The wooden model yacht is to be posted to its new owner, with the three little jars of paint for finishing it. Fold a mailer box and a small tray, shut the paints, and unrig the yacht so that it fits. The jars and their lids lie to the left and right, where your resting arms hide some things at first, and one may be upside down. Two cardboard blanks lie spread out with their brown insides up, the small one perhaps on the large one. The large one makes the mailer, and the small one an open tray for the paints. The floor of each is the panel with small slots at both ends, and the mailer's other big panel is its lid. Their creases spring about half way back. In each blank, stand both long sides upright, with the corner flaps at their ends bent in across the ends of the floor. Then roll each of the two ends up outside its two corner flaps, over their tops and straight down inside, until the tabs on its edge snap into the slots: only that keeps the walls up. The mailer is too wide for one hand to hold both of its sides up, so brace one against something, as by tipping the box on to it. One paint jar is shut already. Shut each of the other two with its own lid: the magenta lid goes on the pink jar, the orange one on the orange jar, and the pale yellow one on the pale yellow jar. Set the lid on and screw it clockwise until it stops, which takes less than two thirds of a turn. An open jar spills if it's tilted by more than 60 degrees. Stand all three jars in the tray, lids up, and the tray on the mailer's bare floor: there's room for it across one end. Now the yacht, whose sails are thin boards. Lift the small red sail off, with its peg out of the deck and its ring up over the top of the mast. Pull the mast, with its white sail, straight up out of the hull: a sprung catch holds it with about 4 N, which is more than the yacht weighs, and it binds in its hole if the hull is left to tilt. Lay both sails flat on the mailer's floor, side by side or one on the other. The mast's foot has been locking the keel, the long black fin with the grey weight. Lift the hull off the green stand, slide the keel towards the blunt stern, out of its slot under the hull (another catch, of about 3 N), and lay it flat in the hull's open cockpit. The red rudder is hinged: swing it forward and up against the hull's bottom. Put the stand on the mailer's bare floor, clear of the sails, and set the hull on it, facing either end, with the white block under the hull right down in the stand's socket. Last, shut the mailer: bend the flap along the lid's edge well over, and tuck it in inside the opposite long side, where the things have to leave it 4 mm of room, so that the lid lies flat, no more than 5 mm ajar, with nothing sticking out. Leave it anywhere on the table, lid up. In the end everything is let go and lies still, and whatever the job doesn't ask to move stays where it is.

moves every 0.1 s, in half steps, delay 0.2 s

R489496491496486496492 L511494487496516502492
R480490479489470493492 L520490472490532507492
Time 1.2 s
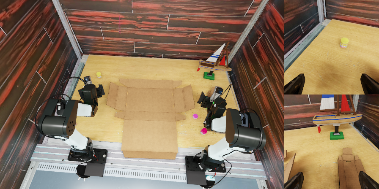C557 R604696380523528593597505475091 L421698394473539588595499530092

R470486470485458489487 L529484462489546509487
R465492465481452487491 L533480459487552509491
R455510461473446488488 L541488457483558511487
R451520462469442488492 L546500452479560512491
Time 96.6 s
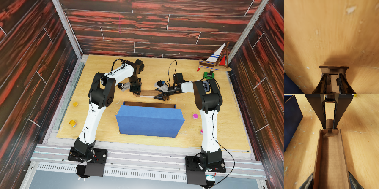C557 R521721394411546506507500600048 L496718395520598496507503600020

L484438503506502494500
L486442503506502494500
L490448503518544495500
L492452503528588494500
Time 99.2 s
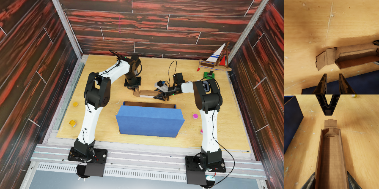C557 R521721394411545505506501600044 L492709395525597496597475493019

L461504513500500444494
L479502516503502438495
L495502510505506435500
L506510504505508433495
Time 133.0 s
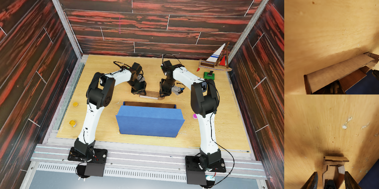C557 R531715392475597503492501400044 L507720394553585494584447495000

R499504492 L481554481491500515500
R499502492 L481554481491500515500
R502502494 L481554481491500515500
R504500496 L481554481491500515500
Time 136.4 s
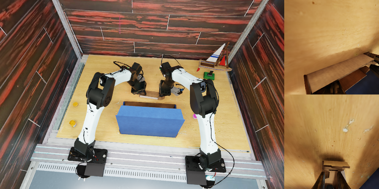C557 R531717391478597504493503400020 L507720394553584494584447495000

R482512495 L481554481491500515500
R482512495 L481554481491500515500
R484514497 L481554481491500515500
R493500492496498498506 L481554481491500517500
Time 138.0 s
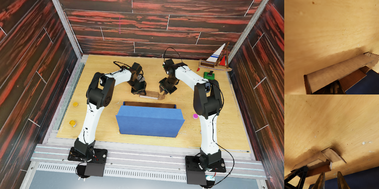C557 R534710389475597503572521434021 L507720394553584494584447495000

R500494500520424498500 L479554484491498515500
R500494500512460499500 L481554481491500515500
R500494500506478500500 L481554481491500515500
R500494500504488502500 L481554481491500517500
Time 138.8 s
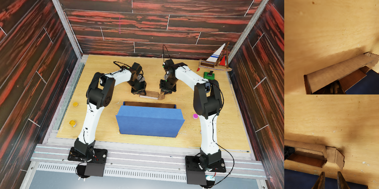C557 R534710388475597502596525490021 L507720394553584494584447495000

R500494502 L481554481491500515500
R500494502 L481554481491500515500
R500494502 L481554481491500515500
L481554481491500517500
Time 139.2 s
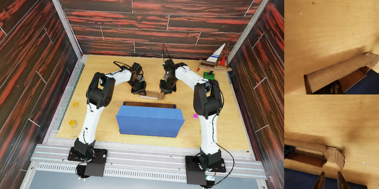C557 R534710388475597502596525492021 L507720394553584494584447495000

L481554481491500515500
L481554483491500515500
L479554484491498515500
R512502501501504516493 L481554481491500515500
R522506500504506532493 L481554481491500515500
R532508498506508546490 L481554481491500517500
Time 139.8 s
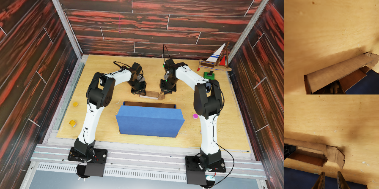C557 R534709388474596502596526491019 L507720394553584494584447495000

R531508506510506553494 L481554481491500517500
R515508513515502559500 L481554483491500515500
R503510514517498561500 L479554484491498515500
R493516513519496561494 L479554484491498517500
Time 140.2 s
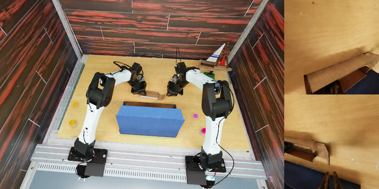C557 R542711386456590503588544483006 L507720394553584494584447495000

R489520513521494563494 L481554481491500517500
R477532516520492553500 L481554483491500515500
R467544517518492545500 L479554484491498515500
R467542513512492529500 L479554484491498515500
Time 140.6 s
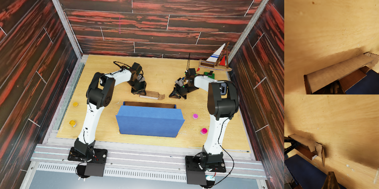C557 R545714386434574509572567482000 L507720394553584494584447495000

R474538502508492519500 L481554481491500517500
R484524501505494512500 L481554481491500517500
R486520501503496508500 L481554483491500515500
R490524495498496506500 L479554484491498515500
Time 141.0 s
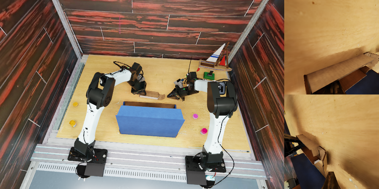C557 R543717388424564512563577488000 L507720394553584494584447495000

R491526493496496504500 L479554484491498517500
R485526493 L481554483491500517500
R479518494 L481554483491498515500
R478508500 L479554484491498515500
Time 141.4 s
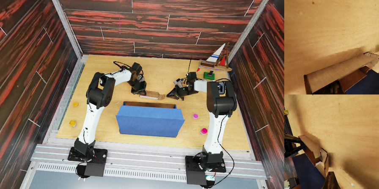C557 R542718388423562512561578489000 L507720394553584494584447495000

R472500502 L479554484491498515500
R472494502500500504514 L481554483491500517500
R472490504499502508509 L481554481491500517500
R476484504499502514514 L481554483491500515500
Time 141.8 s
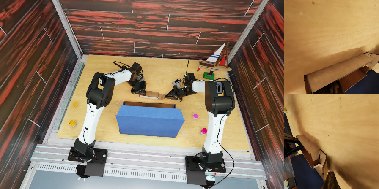C557 R539719388422562511561579491002 L507720394553584494584447495000

R474478504499502518507 L479554484491498515500
R472476504502502520516 L479554484491498515500
R470476504502502522511 L481554481491500515500
R474478504501500516506 L481554481491500517500
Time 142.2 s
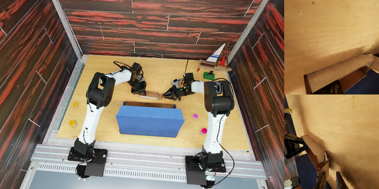C557 R537718389419557512556582490020 L507720394553584494584447495000

R480480504501500510500 L481554481491500517500
R486484503500500506500 L481554483491498515500
R490488503 L479554484491498515500
R480488504 L479554484491498515500
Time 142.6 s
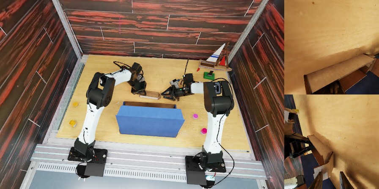C557 R534716389415552513551586490028 L507720394553584494584447495000

R472488504 L481554481491500517500
R466490505 L481554481491500515500
R470492506 L481554483491500515500
R477494508 L479554484491498517500
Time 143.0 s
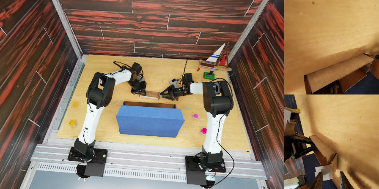C557 R532715389415551513550586490028 L507720394553584494584447495000

R481496510 L481554483491500517500
R481498512 L481554483491500515500
R477498512 L479554484491498515500
R477498512 L479554484491498515500
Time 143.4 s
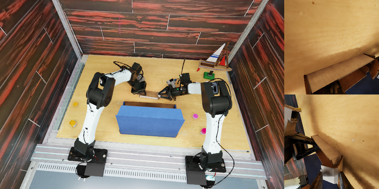C557 R529715389414550512549587489028 L507720394553584494584447495000

R481498510 L481554481491500515500
R485498509 L481554481491500515500
R487498509 L481554481491500515500
R489498509 L481554481491500515500
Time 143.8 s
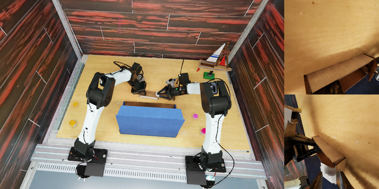C557 R527715389414550512549587489028 L507720394553584494584447495000

R489498509 L481554481491500515500
R491498509 L481554481491500515500
R493498509 L481554481491500515500
R495498508 L481554481491500517500
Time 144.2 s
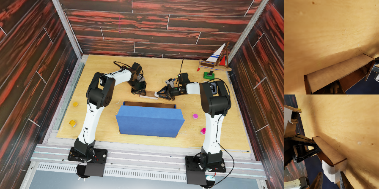C557 R527715390414550513549586489028 L507720394553584494584447495000

R495498508 L481554481491500515500
R496500506 L481554481491500517500
R496498504 L479554484491498515500
R498498504 L481554481491500515500
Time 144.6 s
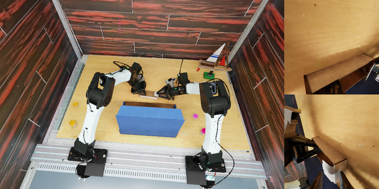C557 R526715390415551513550586489028 L507720395553584495584447496000

R500506502499500492495 L481554481491500515500
R504514498497500482495 L481554481491500517500
R504512496495500484500 L481554481491500517500
R504510494497500482500 L482554479491500515500
R504510494497498482500 L482554479491500515500
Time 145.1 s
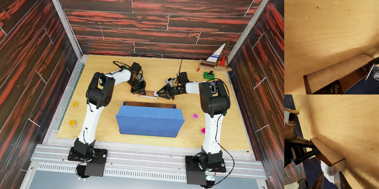C557 R526715391417554513553584488024 L506720395553584495584447496000

R502512494498498478500 L482554479491500515500
R502510494498498478500 L482554479491500517500
R503510492498498478495 L482554477491500515500
R503512492498496476495 L484554477491500515500
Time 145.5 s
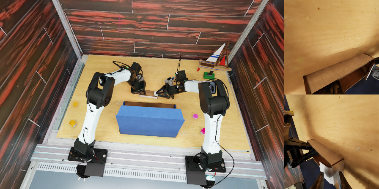C557 R526716392421560513558580487024 L506720395553584495584447496000

R501510492498496476500 L484554477489500515500
R501508492498496476500 L484554477489500515500
R501508490496496478500 L484554477491500515500
R501508490496496478500 L484554477491500515500
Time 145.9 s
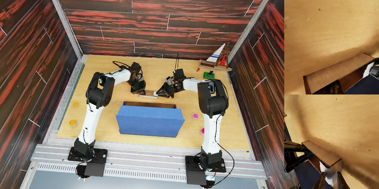C557 R526716392427568512566574486020 L506720396553585496584447496000

R503508490496496480500 L484554475489500515500
R503508490496496480500 L484554475489500515500
R505508490495496482500 L484554477489500515500
R505508490494496480500 L484554477489500515500
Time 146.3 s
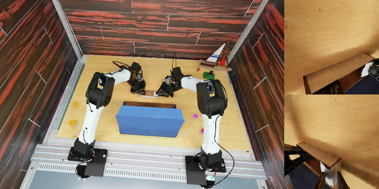C557 R526717392435575511574566486019 L506720396553585496584447496000

R505508488494496480500 L484554475489500515500
R507508487494496480500 L484554477489500515500
R507508487494496480500 L484554477491500515500
R507508487493496483500 L484554475489500515500
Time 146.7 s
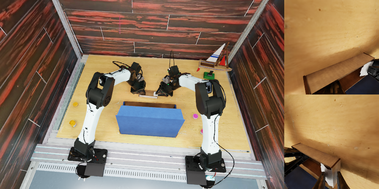C557 R526717392442581510580558486019 L506720396553585496584447496000

R503506492495496486500 L484554475489500515500
R500502494495496490500 L484554477489500515500
R498502494497496492500 L484554477489500515500
R498502494 L484554477489500515500
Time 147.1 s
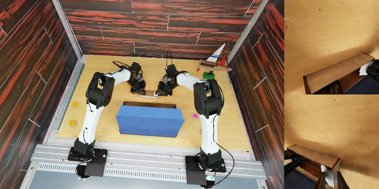C557 R525717392449586509585551486019 L506720396553585496584447496000

R498500494 L484554475489500515500
R498500494 L484554475489500515500
R498500494 L484554475489500515500
R498500494 L484554477489500515500
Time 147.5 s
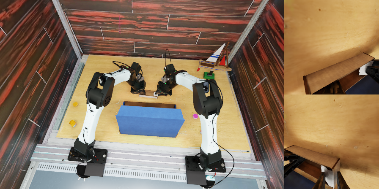C557 R525717392452588508586548486019 L506720396553585496584447496000

R498500494 L484554475489500515500
R498500494 L484554475489500515500
R498500496 L484554477491500515500
R498500494 L484554477489500515500
R498500496 L484554475489500515500
R498500496 L484554477489500515500
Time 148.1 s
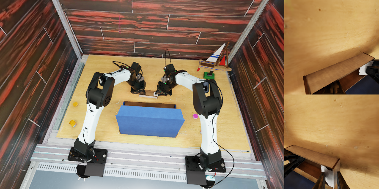C557 R525717392453588508587548487019 L506720396553585496584447496000

R498500496 L484554477489500515500
R498500496 L484554477489500515500
R498500496 L484554477489500515500
R498500496 L484554477489500515500
R498500496 L484554477491500515500
R500500496 L484554477491500515500
R503504492494500494495 L484554475489500515500
R509510487491500485495 L484554475489500515500
R509508489492498481500 L484554475489500515500
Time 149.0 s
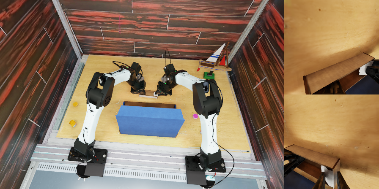C557 R525717392453588508587548487019 L506720396553584496584447496000

R507508489494498476500 L484554477489500515500
R507508489496498472500 L484554477489500515500
R507508491496496472500 L484554477491500515500
R507508491496496472500 L484554475489500515500
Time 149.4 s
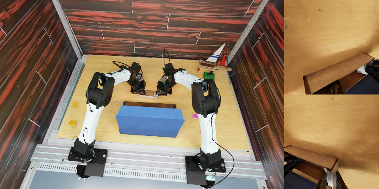C557 R526718392457590505589543486016 L506720396553584496584447496000

R507508491496496472500 L484554475489500515500
R507508491498496472500 L484554475489500515500
R508508493498496472500 L484554475489500515500
R508510493498496472500 L484554475489500515500
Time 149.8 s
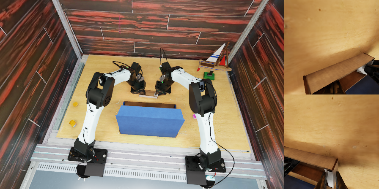C557 R526718392465594502593535487015 L506720396553584496584447496000

R508510493498496472500 L484554477489500515500
R508510493500498472500 L484554477491500515500
R508510493500498472500 L484554475489500515500
R508512495500500472500 L484554475489500515500
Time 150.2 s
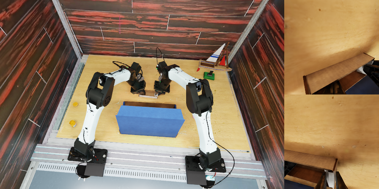C557 R526718392474597500596525488015 L506720396553584496584447496000

R510512495498500472500 L484554477489500515500
R510514495498500472500 L484554477489500515500
R510514495500502472500 L484554475489500517500
R510518495500502472500 L484554475489500515500
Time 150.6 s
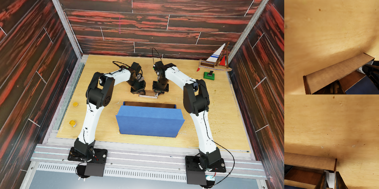C557 R526718392484599499598516490015 L506720396553584496584447496000

R510520495500502472500 L484554477489500515500
R506522498500502476500 L484554475489500515500
R502524502500504480500 L484554477489500515500
R498526504503504484500 L484554477489500515500
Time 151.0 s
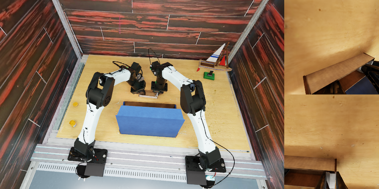C557 R526719392493600498599507491015 L506720396553584496584447496000

R498524502503504488500 L484554477489500515500
R498522502503502490500 L484554475489500515500
R496520504503502492500 L484554475489500517500
R496520502503502492500 L484554477489500515500
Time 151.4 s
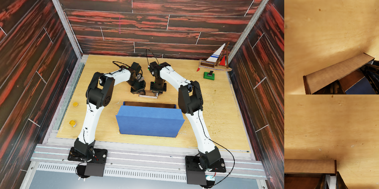C557 R526719392497600497600502491015 L506720396553584496584447496000

R498520502504502494500 L484554477489500515500
R498520504504502494500 L484554477489500515500
R498520504504502494500 L484554477491500515500
R496520504504502494500 L484554475489500515500
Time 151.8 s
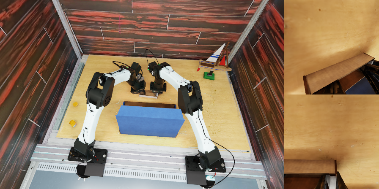C557 R526719392498600497600502491015 L506720396553584496584447496000

R500520504504502494495 L484554475489500515500
R502522504504502494495 L484554475489500515500
R500522504504502494487 L484554475489500515500
R498522504504502496489 L484554475489500515500
R496520502504498498493 L484554477491500517500
R496520502504498498493 L484554477491500517500
